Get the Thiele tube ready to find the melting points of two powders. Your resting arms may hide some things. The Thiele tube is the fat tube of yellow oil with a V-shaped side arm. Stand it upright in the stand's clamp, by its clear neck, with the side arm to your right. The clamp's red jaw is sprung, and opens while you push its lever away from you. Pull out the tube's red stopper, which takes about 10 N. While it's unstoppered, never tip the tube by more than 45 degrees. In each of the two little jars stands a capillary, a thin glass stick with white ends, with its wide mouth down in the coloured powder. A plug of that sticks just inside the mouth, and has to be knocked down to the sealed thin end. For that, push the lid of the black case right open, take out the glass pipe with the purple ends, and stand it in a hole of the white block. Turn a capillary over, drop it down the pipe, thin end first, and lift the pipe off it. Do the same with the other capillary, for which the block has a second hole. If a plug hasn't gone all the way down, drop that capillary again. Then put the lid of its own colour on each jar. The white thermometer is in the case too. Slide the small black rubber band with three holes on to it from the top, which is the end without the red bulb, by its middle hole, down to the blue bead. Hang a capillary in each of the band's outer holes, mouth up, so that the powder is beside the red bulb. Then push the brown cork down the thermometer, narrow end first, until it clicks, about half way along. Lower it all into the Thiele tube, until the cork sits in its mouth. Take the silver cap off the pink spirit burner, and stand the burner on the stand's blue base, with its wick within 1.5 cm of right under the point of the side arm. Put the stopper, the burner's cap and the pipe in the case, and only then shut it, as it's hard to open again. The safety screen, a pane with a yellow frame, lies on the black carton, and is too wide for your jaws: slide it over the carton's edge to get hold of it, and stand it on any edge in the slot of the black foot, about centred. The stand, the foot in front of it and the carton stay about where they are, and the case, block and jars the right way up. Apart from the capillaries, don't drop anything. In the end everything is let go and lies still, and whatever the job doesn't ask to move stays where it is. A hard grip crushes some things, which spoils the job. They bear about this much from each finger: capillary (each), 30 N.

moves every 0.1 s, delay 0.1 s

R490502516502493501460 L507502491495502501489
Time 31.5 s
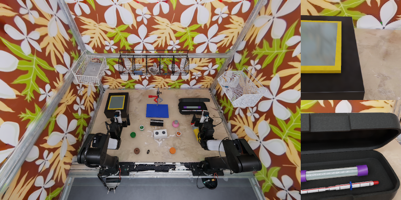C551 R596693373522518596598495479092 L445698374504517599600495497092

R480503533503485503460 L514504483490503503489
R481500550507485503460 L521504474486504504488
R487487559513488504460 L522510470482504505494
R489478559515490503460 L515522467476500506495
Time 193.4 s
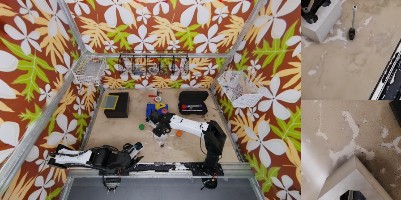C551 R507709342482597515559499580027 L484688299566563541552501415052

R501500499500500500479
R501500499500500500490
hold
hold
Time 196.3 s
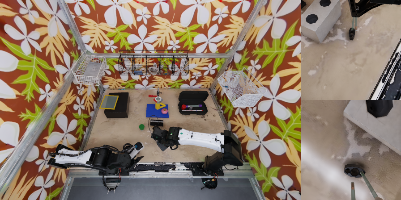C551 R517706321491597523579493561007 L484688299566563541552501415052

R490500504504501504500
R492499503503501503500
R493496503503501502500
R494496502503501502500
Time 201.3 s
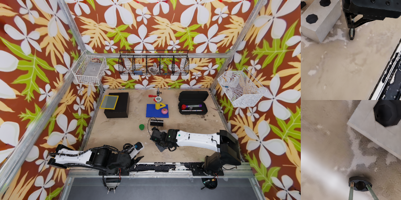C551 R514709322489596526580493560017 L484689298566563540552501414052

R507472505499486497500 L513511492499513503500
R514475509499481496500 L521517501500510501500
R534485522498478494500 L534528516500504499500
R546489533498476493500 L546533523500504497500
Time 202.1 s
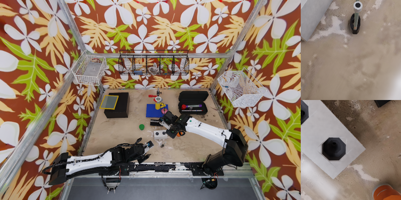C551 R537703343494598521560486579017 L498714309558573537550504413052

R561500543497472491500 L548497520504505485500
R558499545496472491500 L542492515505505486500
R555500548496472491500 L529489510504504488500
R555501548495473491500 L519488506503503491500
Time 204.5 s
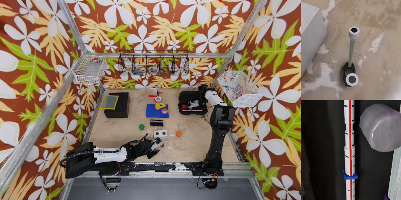C551 R603716397512598512503487599023 L511714314568564536546501411052

hold
hold
hold
hold
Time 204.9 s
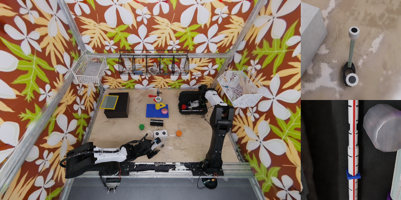C551 R603716396512599511503488599023 L511714314568564536546501411052

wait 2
R504503500 L509507504
R506507501500499500500 L517515509
R506511501 L520518511
R504515502 L520512511
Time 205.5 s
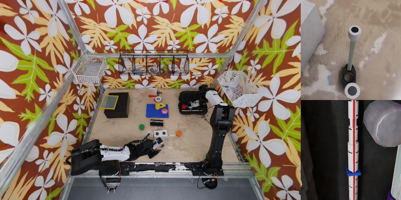C551 R605716396512599511503488599023 L513721316565567536547501412052

R502518502 L520503510503501495500
R500520501 L520500509503501495500
R500521501 L518502507502501496500
R501521502 L516505506501500497500
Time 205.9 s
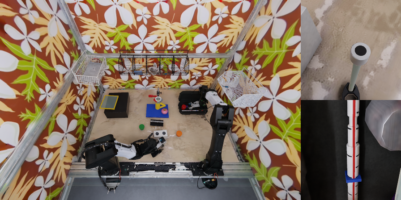C551 R605721397512599511503488599023 L519723319567565537547502412052

R501516502 L511503504
R500511501 L506501502
R500507500 L502498500
R499506500
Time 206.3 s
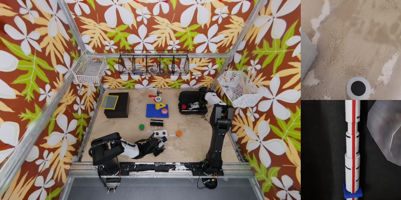C551 R606723397512599512503488599023 L522724320568563537547502412052

R499506499
R499506498
R499505498
R499502499
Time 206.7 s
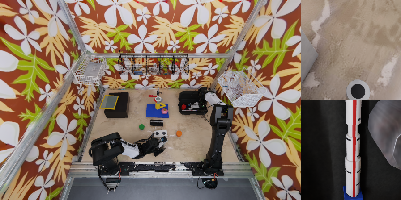C551 R605724397512599511502488599023 L522724320568563537547502412052

L499502499
L499502499
L499502499
L499502499
L499502499
R499500500500499501477 L499502499500501500460
R499500500500499501477 L499502499500501501460
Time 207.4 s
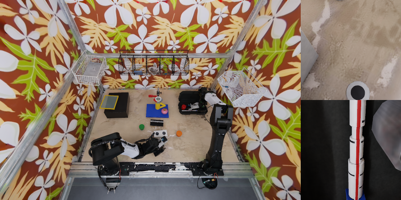C551 R605725397512599512502488599008 L522723320568563537547502412035

R499499500501500500492 L499502499500500501476
R499499500500500500493 L498503499
R499499500500500500493 L498502499
R500499500500500500493 L498502499
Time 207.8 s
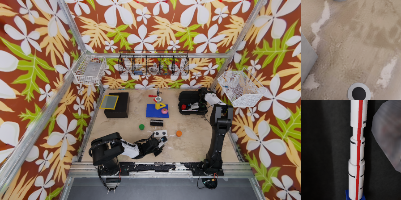C551 R605725397512599512502488599008 L522723320568563537547501412014

L498502499499500501506
L498502499
L498502499
L498502499
L498502499
L498502499
L498502499
L498502499
L498502499
L498502499
L498502499
L498502499
L498502499
L498502499
L498502499
R497487499 L499491499
R495474497 L499481499
R489461496501500504493 L501470500
R484450497503501507493 L507460502
R469450493503500515493 L513453505502501495500
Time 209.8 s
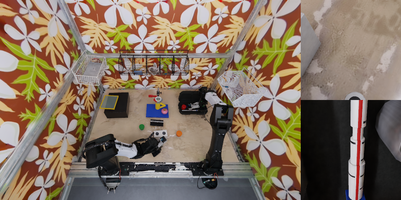C551 R604720396510599510502490599008 L519720319565567536547502412014

R456454488503500522493 L513451506502500495500
R439462477501499531493 L513451500502509495500
R426467469499499537493 L515449495502517495500
R418469461498499542493 L509440505503520494500
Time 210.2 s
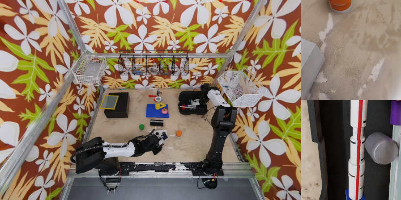C551 R591709391486598512504489599008 L520709318567567532542500409014

R414468460497499545493 L504431517504519494500
R413466460497500547493 L498424525506518494500
R413464463498501548493 L497422526506519494500
R415465464497502547493 L494426523506521495500
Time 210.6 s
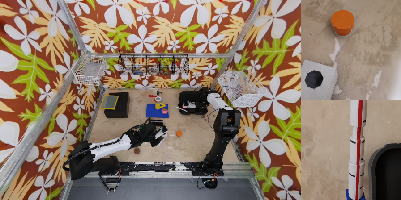C551 R567702377447585506507498600008 L518690327572565524532500405014

R418465466496503546493 L492429522506521496500
R425467471496503542493 L492432521505521497500
R431470473497502539493 L492435521505521498500
R440473480500501534493 L491437521504521498500
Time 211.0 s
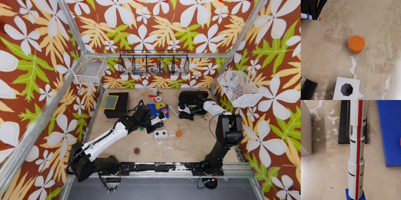C551 R543696362417556501508510599008 L514666339576563515517503402014

R447474485502500530493 L490437521504520498500
R456475492502501526493 L489440520502517498500
R462474496502502523493 L488444519500515499500
R466475497505501521493 L489456513498511500500
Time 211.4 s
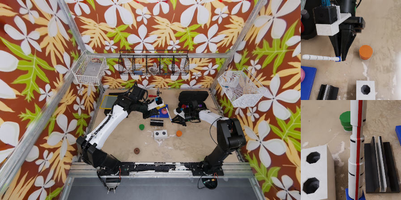C551 R532695356408540501508516598008 L510649349577563509508505400014

R467474498508500520493 L490466508496508500500
R469475499509500518493 L494482499496507500500
R471475500510500517493 L497490496498505499500
R473475499515498517493 L500495496499505498500
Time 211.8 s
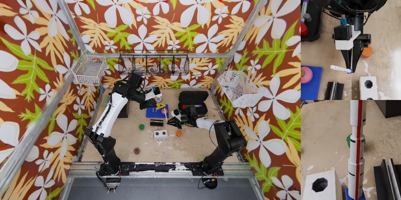C551 R524694354404527503507516598008 L507643351576565502504500400014

R474477497519496516493 L503493499502504496500
R475489498517497514493 L505491503504503495500
R475499499513498511493 L505490506505503495500
R478505501509499508493 L505491506505502495500
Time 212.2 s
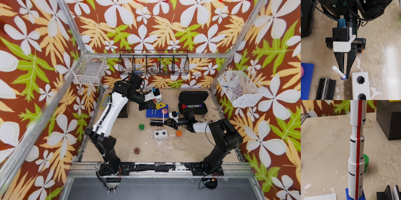C551 R517694352401516501502507600008 L507643349576566499502497400014

R481506504508501506493 L504492506504501496500
R487499505508502505493 L503495504503501497500
R492495505507502504493 L502497503
R495492504507502503493 L501499502
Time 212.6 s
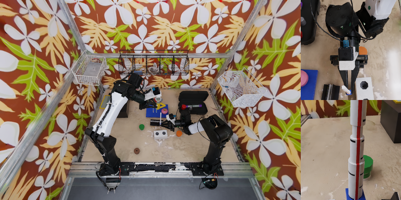C551 R513697352401513501501505600008 L508641351578563500500501400014

R496493503505502502493
R496494503504502502493
R496495502504501502493
R497495502504501502493
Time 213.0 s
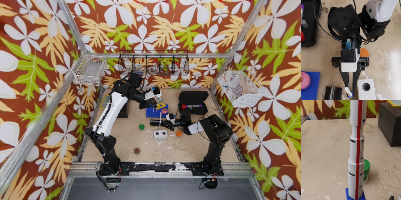C551 R512696352401512502502502600008 L508641351578562501500502400014

R498498501
hold
hold
hold
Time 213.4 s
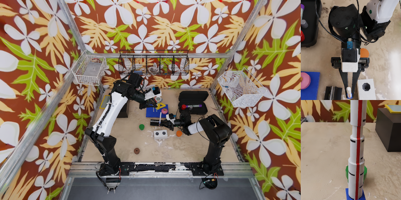C551 R512695353401510503503499600008 L508641351578562501500502400014

hold
hold
L511501500
L522500500
L529499501
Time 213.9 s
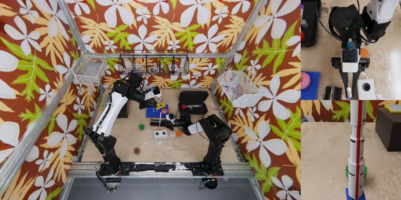C551 R512695352401511503503499600008 L510641351578562500500501400014

L531498502
L519497504502497500500
L509496505503496500500
L503500505503497500500
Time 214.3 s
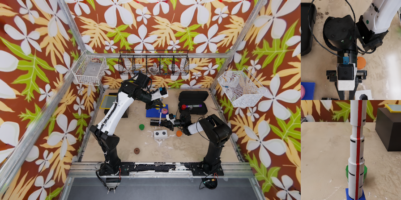C551 R512695352401511503503499600008 L518641350579562498498500400014

L501504503502497501500
L500508501
L499507500502498501500
L499504499504498500500
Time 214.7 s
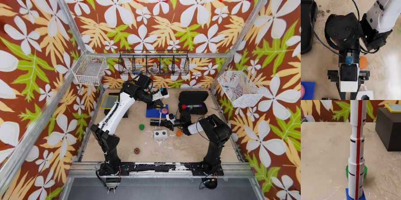C551 R512695352401511503503499600008 L518646352577563498499498400014

L498501498505499499500
L498505497505499498500
L499510498505499498500
L500512499505499498500
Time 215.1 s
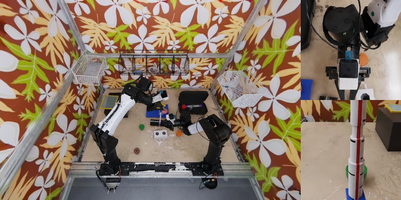C551 R512695352401511503503499600008 L518652351577564498499497400014

L501508501506499498500
L501503501506499498500
L501499500506499498500
L500495500506499498500
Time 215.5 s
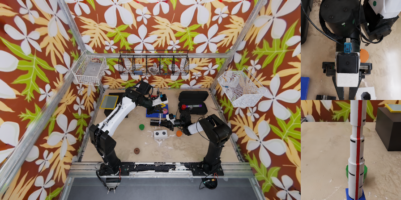C551 R512695352401511503503500600008 L518657351577564498499498400014

L500492499505499498500
L499491499505499499500
L499491498504499499500
L498491497504499499500
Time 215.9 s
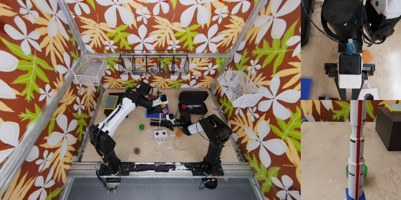C551 R512695352401511503503500600008 L518658352578563499499499400014

L498491497503499499500
L498492497503499500500
L499495499
hold
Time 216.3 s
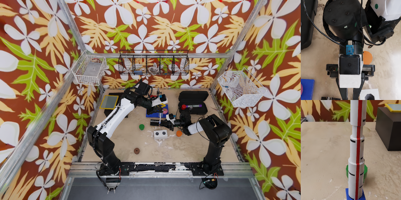C551 R512695352401511503503500600008 L517655352578562502500502400014

hold
hold
hold
hold
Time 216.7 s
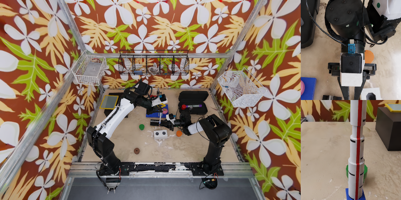C551 R512695352401511503503500600008 L517655352578563502501503400014

L501502500
L501504500
L501506500
L501508500
L500509500
L500508499
L500508499
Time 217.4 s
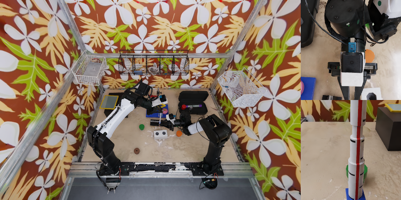C551 R512695352401511503503500600008 L517657352578563502501502400014

L500508499
L500509499
L500509499
L500506499
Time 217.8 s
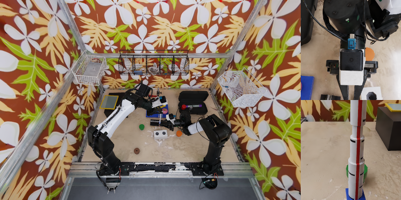C551 R512696352401511503503500600008 L517661352577563502501501400014

L500503499
hold
hold
hold
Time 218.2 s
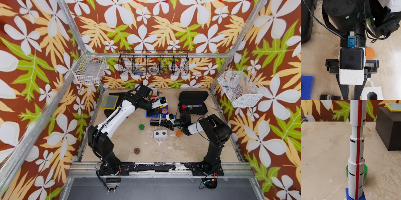C551 R512696352401511503503500600008 L518661352578563502501502400014

hold
hold
hold
hold
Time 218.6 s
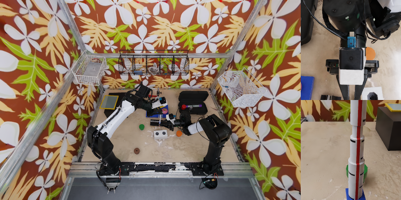C551 R512696352401511503503500600008 L517661352578563502501502400014

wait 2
L500507500
L500515500
L501520500
L502521501
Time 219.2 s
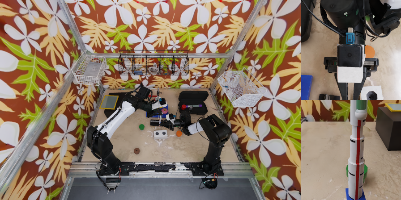C551 R512696352401511503503500600008 L517666351577563501501501400014

L502520502
L502519502
L502516502
L502515502
